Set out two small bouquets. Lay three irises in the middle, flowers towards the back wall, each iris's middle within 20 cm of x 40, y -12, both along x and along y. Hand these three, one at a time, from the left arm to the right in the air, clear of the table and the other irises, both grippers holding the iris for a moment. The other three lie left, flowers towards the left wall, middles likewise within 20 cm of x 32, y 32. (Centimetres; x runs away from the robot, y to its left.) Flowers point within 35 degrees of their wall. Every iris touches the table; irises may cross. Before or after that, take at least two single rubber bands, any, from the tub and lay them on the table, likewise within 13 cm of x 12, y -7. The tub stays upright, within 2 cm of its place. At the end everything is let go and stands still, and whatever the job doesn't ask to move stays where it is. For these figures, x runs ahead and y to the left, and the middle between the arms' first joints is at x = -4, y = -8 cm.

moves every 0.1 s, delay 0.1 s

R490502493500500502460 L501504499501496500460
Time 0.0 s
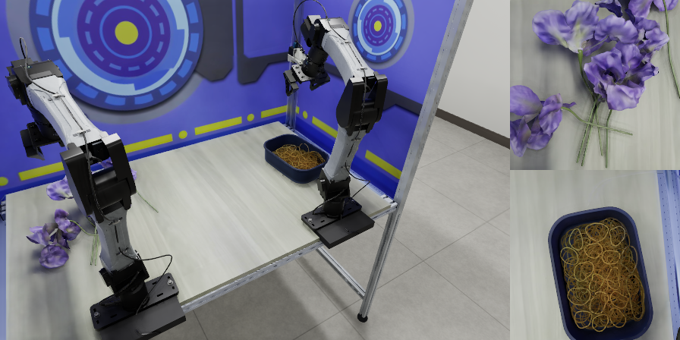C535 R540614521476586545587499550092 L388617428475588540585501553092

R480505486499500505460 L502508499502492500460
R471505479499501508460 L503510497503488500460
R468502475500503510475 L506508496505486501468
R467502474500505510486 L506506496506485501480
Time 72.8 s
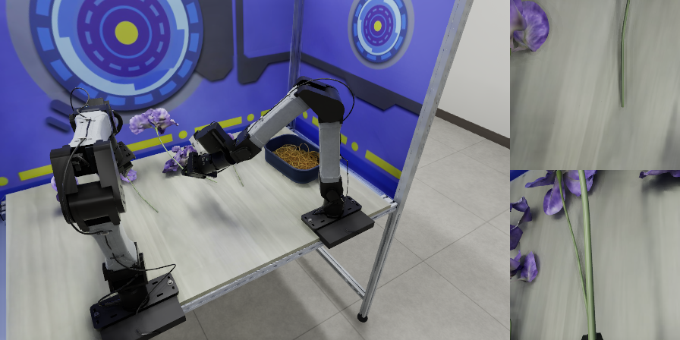C535 R446661471420551532559559555002 L410647442488592536569481570024

R506560502501494493499 L464524469495494510500
R509555502500495491499 L473519474495496508500
R509551501499496492499 L475518474495496507500
R507544500499496494499 L476518475495496507500
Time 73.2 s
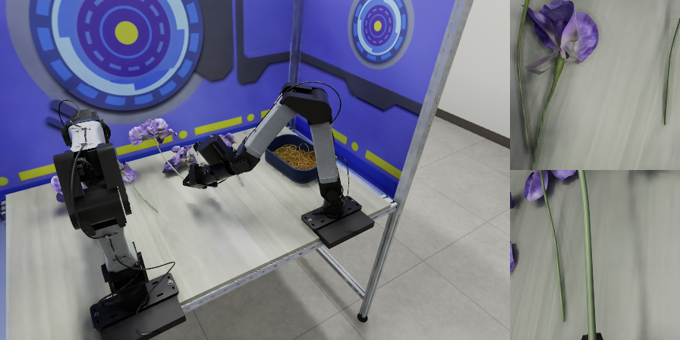C535 R446672472420551530558557559002 L401652436479592533565488575024

R508545500499497494499 L476519474495496507500
R511546500498497493499 L480518476495497506500
R511539500498497494499 L485514480496498505500
R510534500498498494499 L488513481496498504500
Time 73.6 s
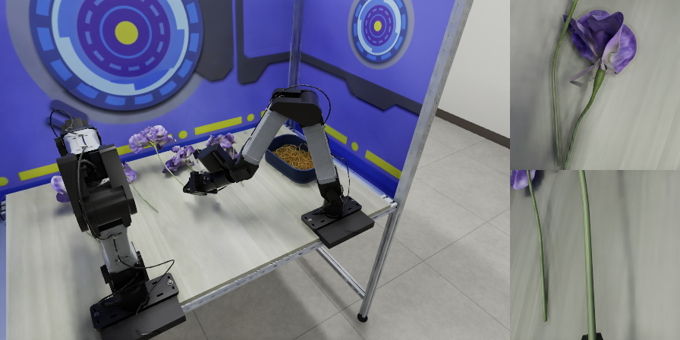C535 R445679472419551529557556560002 L394656432472591529562494578024

R510531500498498495499 L489511483496498504500
R509530500498498495499 L490511483496498503500
R510530500498498495499 L491511484497498503500
R510530500498498494499 L492512484497498503500
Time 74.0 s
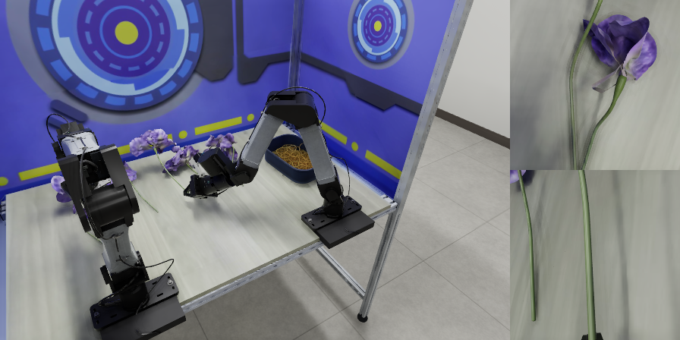C535 R445682472419551529557556560002 L391658430469591528561497579024

R511529500498498494499 L493511484497498503500
R510528500498498495499 L493510484497498502500
R510526500498498495499 L494509486497498502500
R511525500499498495499 L497508488497499501500
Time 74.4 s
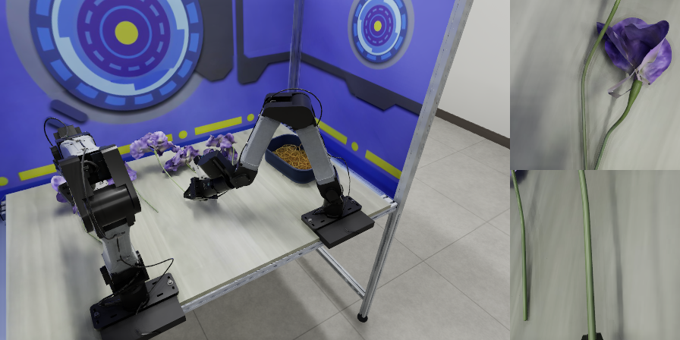C535 R445685472419551529557556560002 L389659428466590526560499580024

R511523500499499495499 L499508489
R511523500498499495499 L499508489
R511522500498499495499 L499508489
R511522500498499495499 L499508489
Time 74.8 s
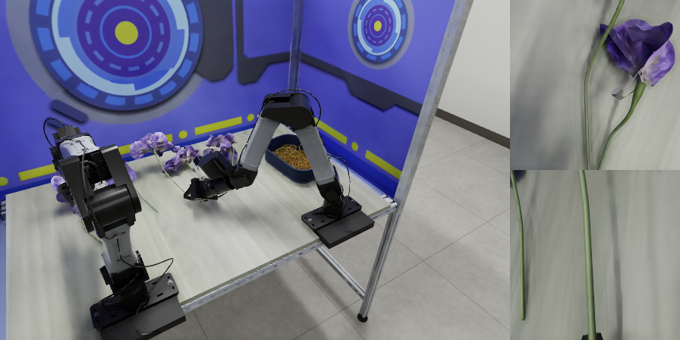C535 R445685472419551529557556560002 L388659428466590526560500580024

R511522500498499495499 L500508489
R511522500498499495499 L500508489
R511522500498499495499 L500505492
R509519500498499495499 L499503493
R507513500498499496499 L499503493
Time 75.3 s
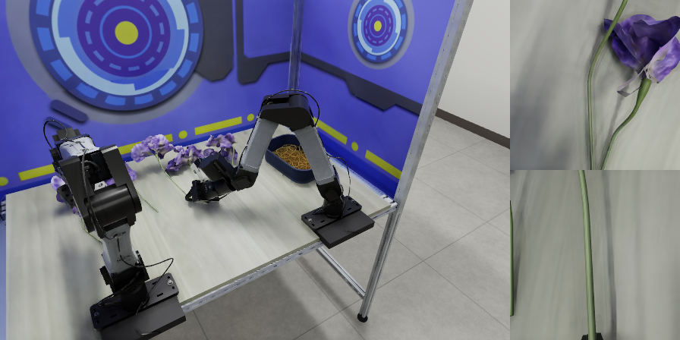C535 R446688472420553529558555560002 L388660427466591525560500580024

R504508500 L500503493
R503506500 L500503493
R503506500 L500503493
R503506500 L500503493
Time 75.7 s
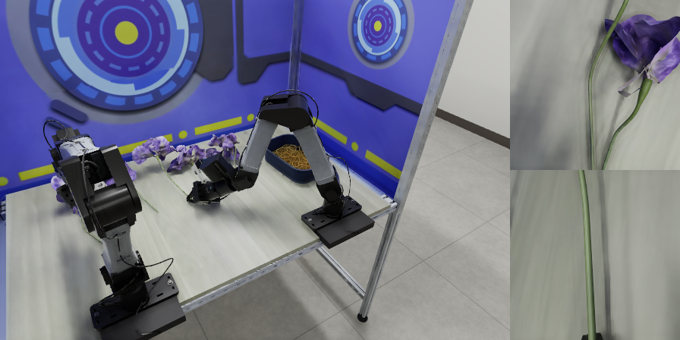C535 R447689472421554528558554560002 L388660427466591525560500580024

R503506499 L500503493
R503506499 L500503493
R503505500 L500503495
R503505499 L500503497
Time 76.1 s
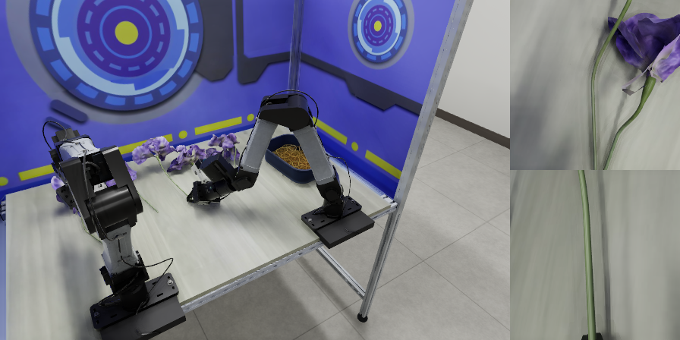C535 R447689472421554528558554560002 L388660426466591525560501580024

R503505500 L500502498
R503505500 L500501498
R503505500
R503505499
R503505499
R503505499
R503504500
R503504499499500499526 L499510502499499499500
R503504499499500499526 L497519504
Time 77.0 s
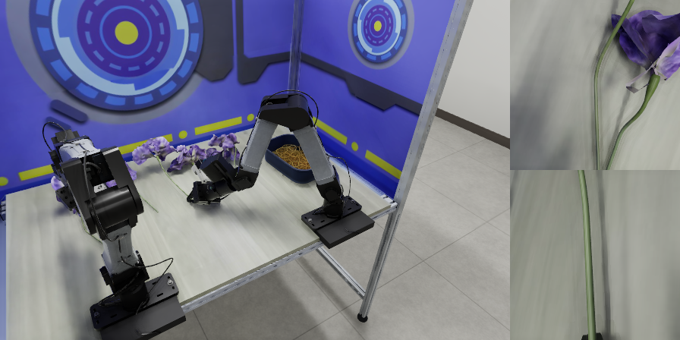C535 R447689472420554527558555561006 L388661425465591524560501580024

R504506500500501498517 L494532507498499497500
R506509502500502496500 L494543508496499495500
R507510502500502496500 L496535505496499494500
R510501501500502496500 L498535504496499495500
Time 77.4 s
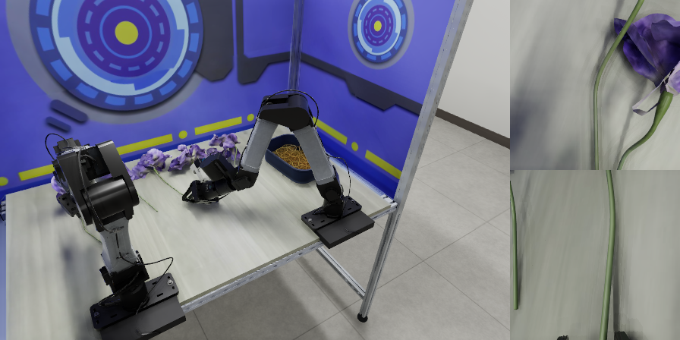C535 R446688471418552526555557561026 L385670427466591523559502581024

R514492500500502496500 L497537507498499496500
R514489500500502497500 L499537506498499495500
R518477502 L502537502497499494500
R520466504 L501534503499500496500
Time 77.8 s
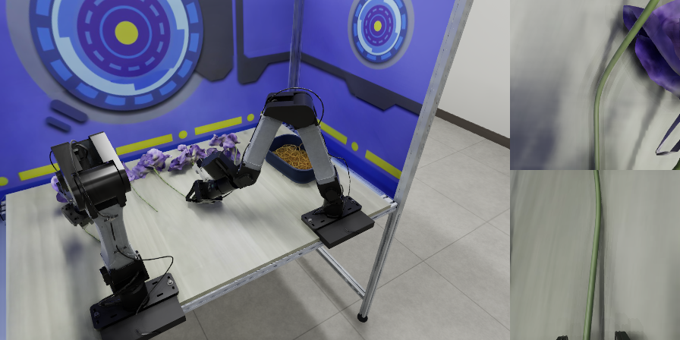C535 R450688471422557525559554561026 L383680429467592521558503581024

R517459506501502503500 L501531503499500496500
R514451510501501507500 L503528501498500495500
R518452513501501506500 L503523501499500496500
R523454514501500505500 L503521502500500497500
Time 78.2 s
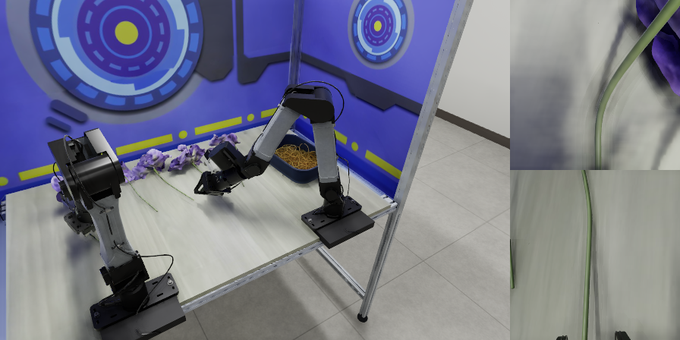C535 R458680473424559527562552559026 L382688430468593520558503581024

R522454514502499505500 L504516501499500497500
R522456514502498505500 L504511500499500496500
R524458515502497505500 L504508501500500497500
R515468509502497505500 L504508501500500497500
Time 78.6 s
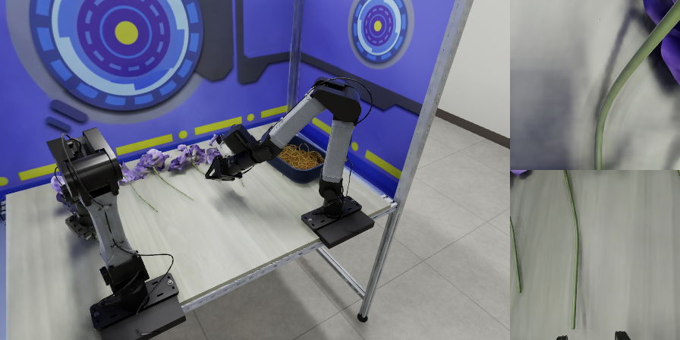C535 R467669480425559529563553557026 L382691430468592520558503581024

R514469507502496505500 L504508501499500496500
R515473506502496503500 L504508500499500496500
R516471508502497504500 L504508500499500496500
R512470507503497505500 L504507500499500496500
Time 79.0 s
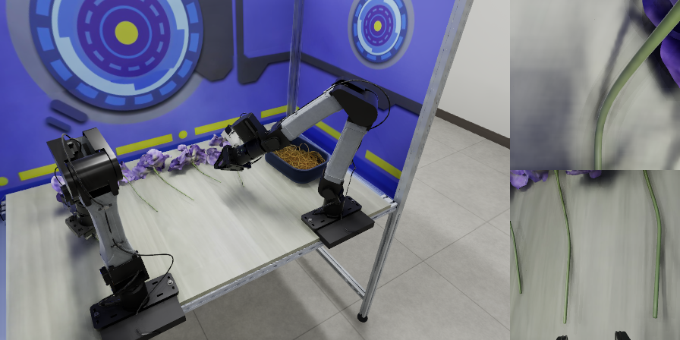C535 R473663484424559529563553557026 L382691430467592520558503581024

R508476503502497504500 L504508500499500496500
R506478502502497504500 L504507501499500497500
R504478502502497504500 L504507501499500497500
R503477503503497504500 L504507500499500497500
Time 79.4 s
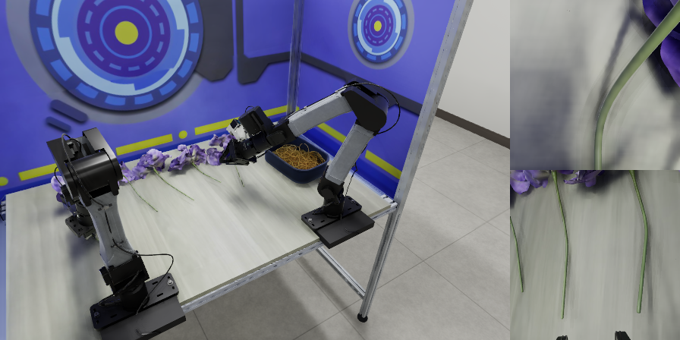C535 R478660486424559528563553557026 L382691430468592520558502581024

R502477503503497505500 L505508501499500496500
R500475503503498506500 L505508501499500496500
R500474503503498506500 L505508501499500496500
R501475503503498505500 L505507501499500496500
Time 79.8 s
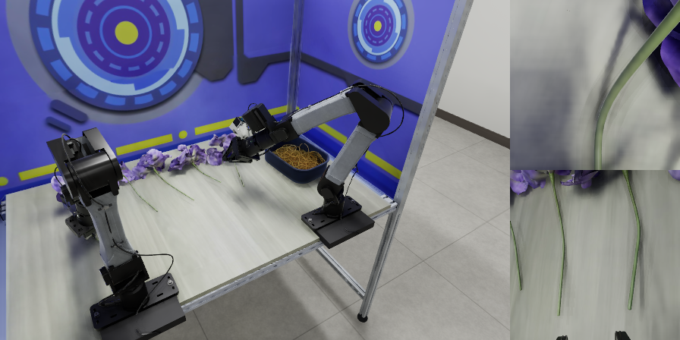C535 R480659487424560527563553557026 L382691430468592520558502581024

R499476502503498505500 L505507501499500496500
R496476501504498506500 L504507501499500496500
R494476501504498506500 L504507501499500497500
R494476501504498506500 L504507501499500497500
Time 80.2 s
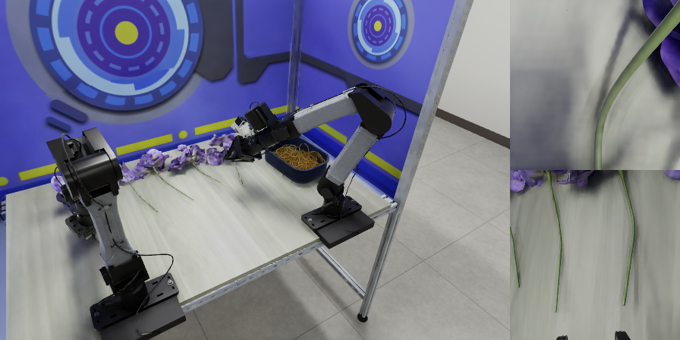C535 R481658488425560527563553557026 L382691430468592520558502581024

R494476501504498506500 L505507501499500496500
R494476501504499506500 L505508501499500496500
R494477502503499506500 L505508501499500496500
R494476502503499506500 L505507501499500496500
R494476502503499506500 L504507501499500496500
R494476501504499506500 L504507501499500497500
R494476502504499506500 L504507501499500497500
R494476502504499506500 L504507501499500497500
R494476502504499506500 L505508501499500496500
R494476502504499506500 L505508501499500496500
R494476502504499506500 L505508501499500496500
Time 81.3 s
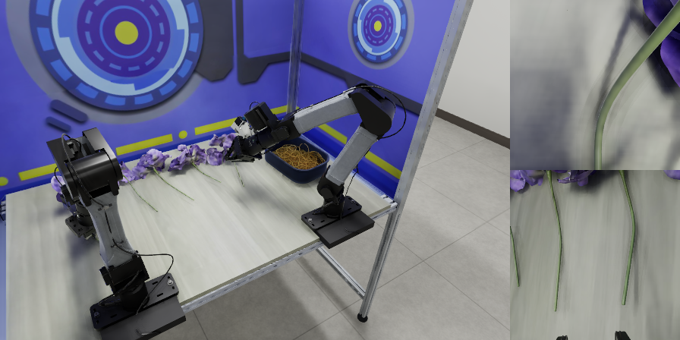C535 R481658488425560526562553557026 L382691430468592520558502581024

R494479501503499506500 L505508501499500496500
R496487501502499504500 L505507501499500496500
R498494500 L505507501499500496500
R498496500 L504507501499500497500
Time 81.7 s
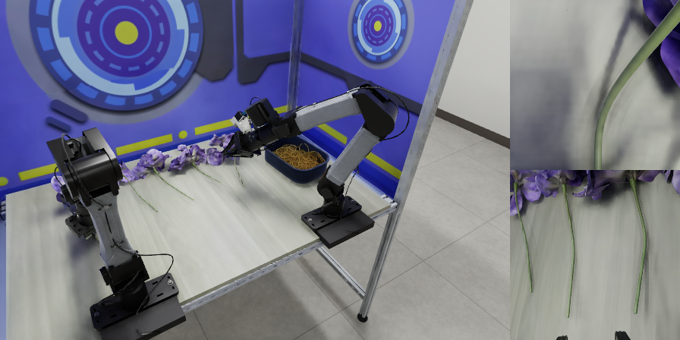C535 R480654488422556527560554559026 L382691430468592520558502581024

R498496500 L504507501499500497500
R498496500 L505508501499500496500
R498496500 L505508501499500496500
R498496500 L505508501499500496500
R498496500 L505507501499500496500
R498497500 L505507501499500496500
R499497500 L504507501499500496500
L504507501499500497500
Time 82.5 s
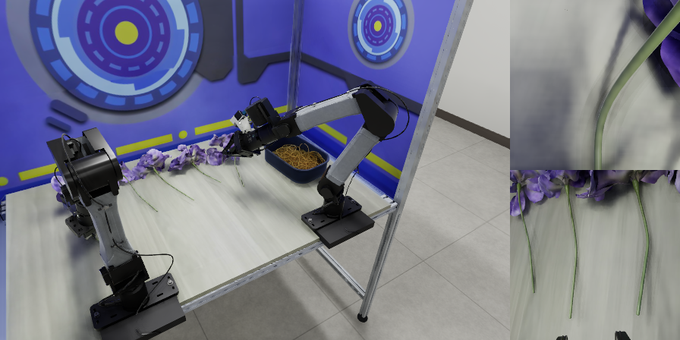C535 R480653488421556527559554559026 L382691430468592520558502581024

L504507501499500497500
L504508500499500496500
L505508501499500496500
R507502506500500496494 L505507501499500496476
R515504512499499493494 L504508500499500497476
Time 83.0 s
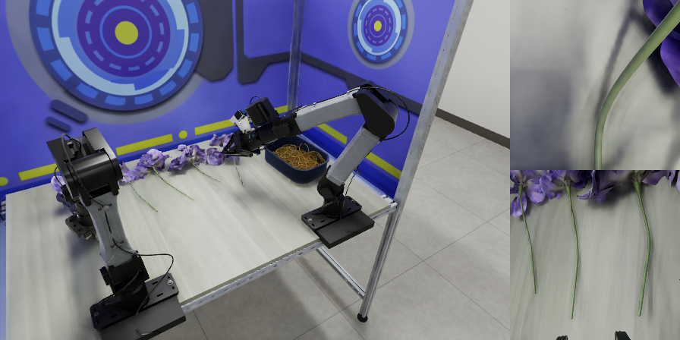C535 R480653488422556527559554559025 L382691430468592520558502582015

R525506519499498488500 L504507500499500497493
R529506521499496486500 L505507501499500496500
R522504516500495490500 L505508501499500496500
R520504515501494490500 L500495507501500498500
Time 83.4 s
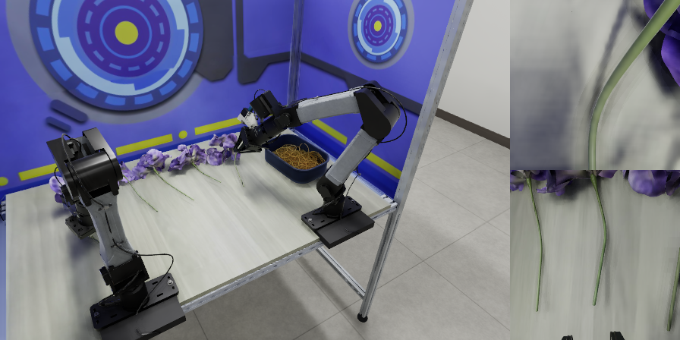C535 R489654495430566527567547557021 L382691430467592520558503582002

R524509516499493487500 L495482513503500499499
R527511519499494486500 L490470520505500501499
R528513522499493485500 L491465518506500502499
R530514521499493484500 L492461516506500502499
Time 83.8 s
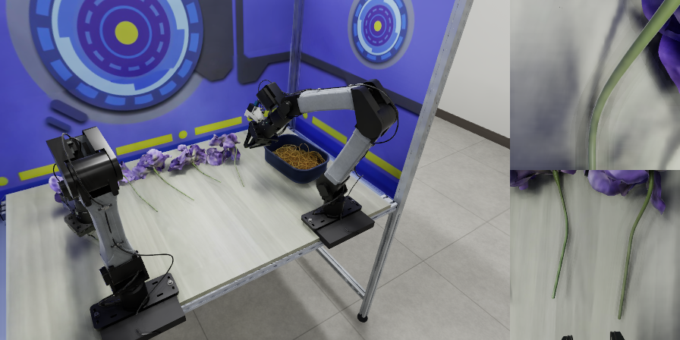C535 R498655502439575525572539558021 L382688430469593518558503581002

R527513520499493485500 L495464513505500501499
R527513520499492485500 L496458511505499501499
R529513522498493484500 L498452509504498501499
R529514522498493484500 L497448510505498502499
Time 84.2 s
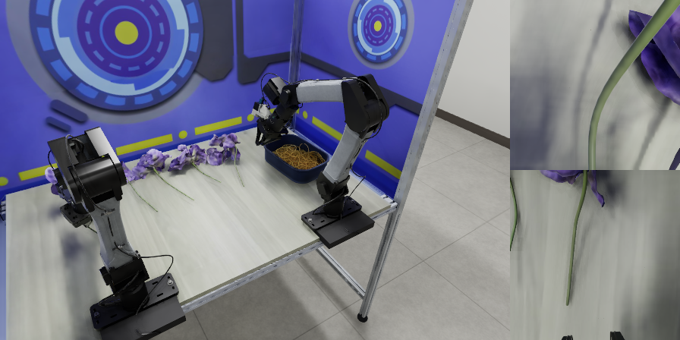C535 R508657510451585521575528560021 L383679429470594517558504581002

R530514523499493484500 L496445511506496503499
R533515523499494483500 L498446509505494502499
R534515523499495482500 L498447508505492502499
R533515522499495482500 L497454509505491503499
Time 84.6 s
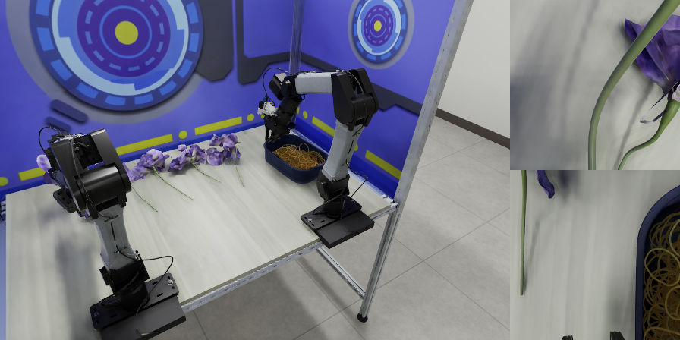C535 R517659517463591517576519563021 L383665428471594515555504584002

R530515519499495484500 L497462509505492504499
R526514516499496485500 L498470509505493503499
R523513512498497487500 L499473508504494503499
R518512508498498489500 L499477509504496503499
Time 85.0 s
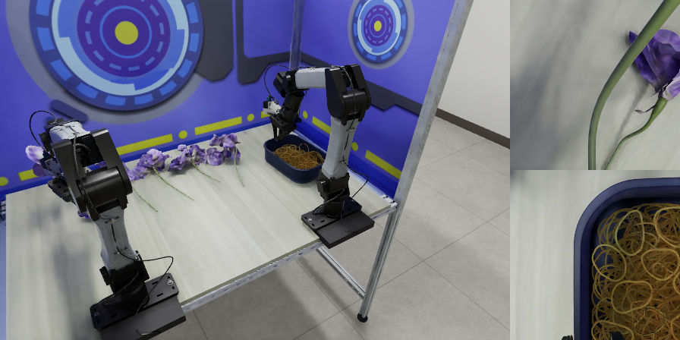C535 R525661524474595517575509565021 L383657427469594513548504588002

R517512506497499491500 L499481510505498503499
R515512504497499491500 L499484510504499503499
R515512504497499492500 L499486509504499502499
R514512504497499492500 L499486510504499502499
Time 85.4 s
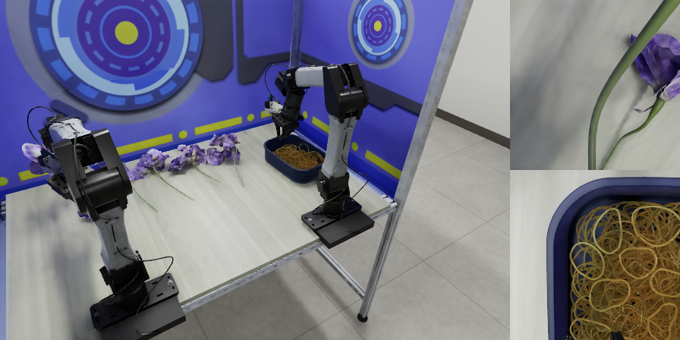C535 R528662527479596517574505567021 L383655427468594512546504589002

R514511503496500492500 L499487510504500502499
R513511503496500492500 L499487510504500502499
R511511502496500493500 L499487510504500502499
R509511500497500494500 L499487510504500502499
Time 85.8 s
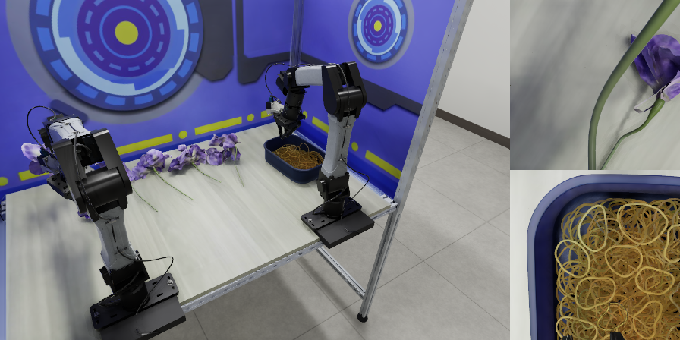C535 R531662528482597516574502568021 L383654428468594512545504589002

R507511498497500495500 L499487510504500502499
R506510498496501496500 L499487510504500502499
R506510497496501496500 L499487510504500502499
R506510497496501496500 L500490508503500502499
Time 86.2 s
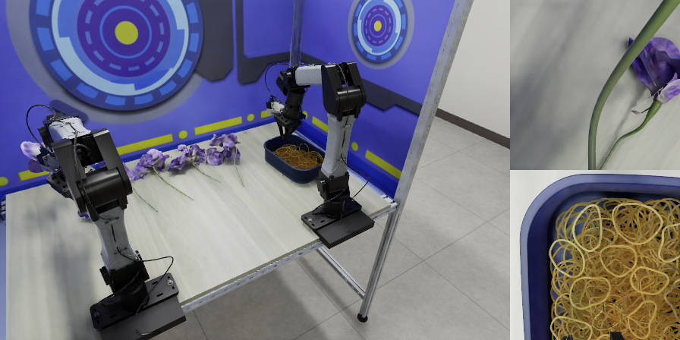C535 R531662529483597517573501568021 L383653428467593514545503589002

R506510497496501496500 L501495504
R506510497496501496500 L501498502
R506510497496501496500 L500498501
R505508498497501497500 L500498501
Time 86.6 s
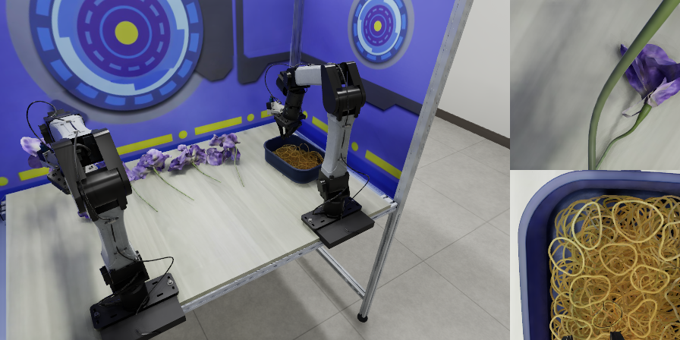C535 R532663529485598515574501568021 L383652430467593515545502589002

R503505499 L500498500
R502503499
R501503499 L500498501
R501503499 L500498501
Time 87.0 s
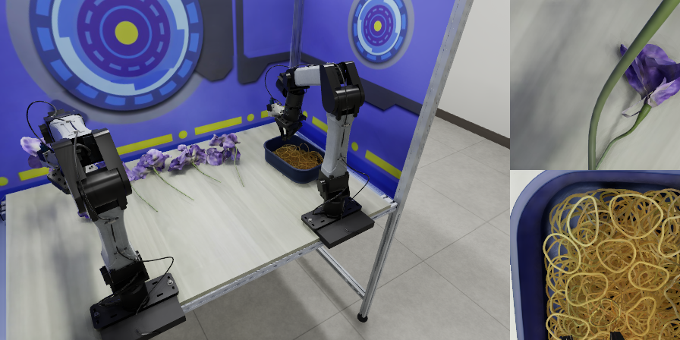C535 R533664529486598514574501567021 L383652430466593515545502589002

R501503499
R501502499
R501502499
R501502499
R501502499
R501502498
R501502498
R501502498
R500502498
R501502498
R501502499
R501502498
R500502498 L497500506500496500499
R500502498 L493500511500493500499
R500502498 L488502521499486499499
R500502498 L484509525497481498499
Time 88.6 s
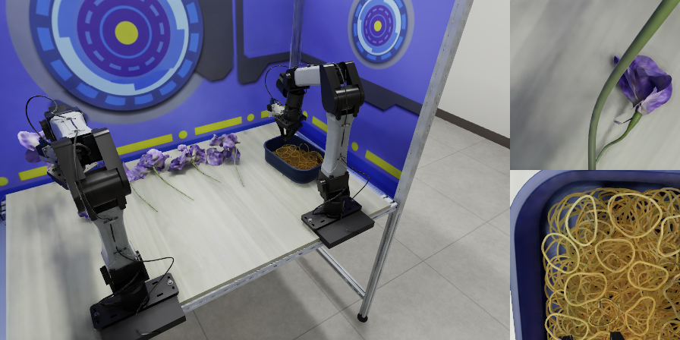C535 R533664529487598514574501567021 L382649433464592516542500591002

R500502498 L481511530498477498499
R500502498 L479510531498474499499
R500502499 L478508533499472499499
R500502498 L478509533499471499499
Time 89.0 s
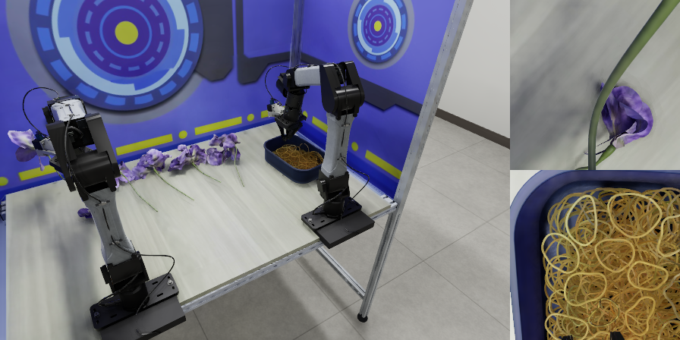C535 R533664529487598514574501567021 L376649444463593507523501597002

R500502498 L479512532499470500499
R500502498 L479515531499470500499
R500502498 L481524527499471500499
R500502498 L483531522499471501499
